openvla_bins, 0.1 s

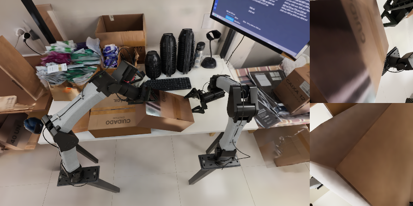R 187 9 878, -92 36 15, 39 83 40, 92. L -31 -12 741, 67 33 67, 73 -11 -68, 92. Camera 907, -3 -55 -83

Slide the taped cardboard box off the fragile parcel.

131 129 130 128 129 130 255 132 130 129 128 126 130 255
